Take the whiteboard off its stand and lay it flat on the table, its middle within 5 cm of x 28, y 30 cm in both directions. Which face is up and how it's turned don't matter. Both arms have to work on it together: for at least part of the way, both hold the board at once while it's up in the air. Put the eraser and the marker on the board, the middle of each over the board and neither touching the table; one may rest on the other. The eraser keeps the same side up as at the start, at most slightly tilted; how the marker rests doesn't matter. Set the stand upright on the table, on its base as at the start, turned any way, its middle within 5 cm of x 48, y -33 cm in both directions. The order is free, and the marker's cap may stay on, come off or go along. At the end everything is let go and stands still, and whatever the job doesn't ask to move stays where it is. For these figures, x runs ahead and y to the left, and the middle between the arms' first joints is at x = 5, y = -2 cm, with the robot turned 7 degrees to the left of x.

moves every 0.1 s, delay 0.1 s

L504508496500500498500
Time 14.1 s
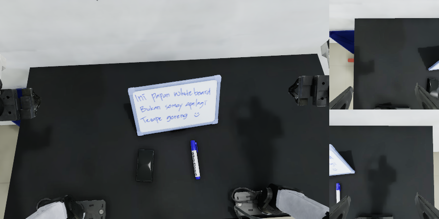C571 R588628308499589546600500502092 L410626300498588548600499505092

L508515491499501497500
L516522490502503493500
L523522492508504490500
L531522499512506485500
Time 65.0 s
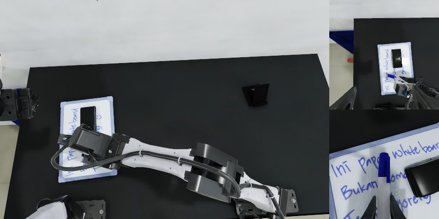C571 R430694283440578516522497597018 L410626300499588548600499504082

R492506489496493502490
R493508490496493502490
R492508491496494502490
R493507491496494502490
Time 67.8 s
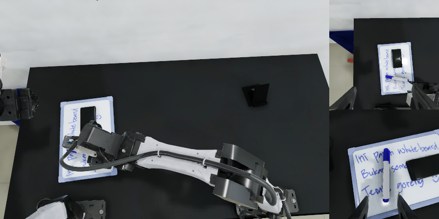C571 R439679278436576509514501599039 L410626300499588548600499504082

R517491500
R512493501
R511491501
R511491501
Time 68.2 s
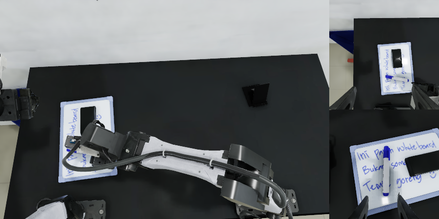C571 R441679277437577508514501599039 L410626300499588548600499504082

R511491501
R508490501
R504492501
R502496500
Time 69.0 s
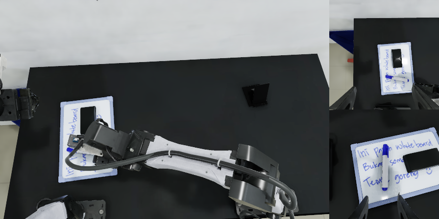C571 R444677278437577508514501599039 L410626300499588548600499504082

hold
hold
hold
hold
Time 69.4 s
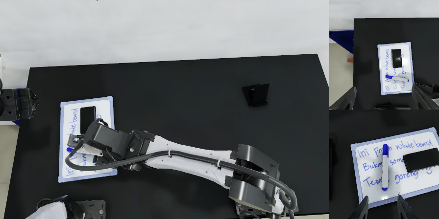C571 R444677278437577508514501599039 L410626300499588548600499504082

hold
hold
hold
hold
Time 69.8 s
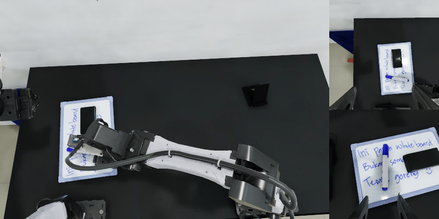C571 R444677278437577508514501599039 L410626300499588548600499504082

hold
hold
hold
hold
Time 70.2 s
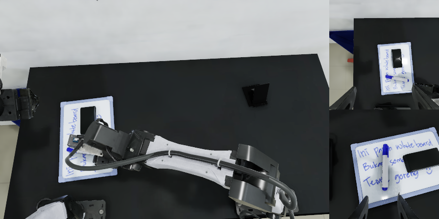C571 R444677278437577508514501599039 L410626300499588548600499504082

done
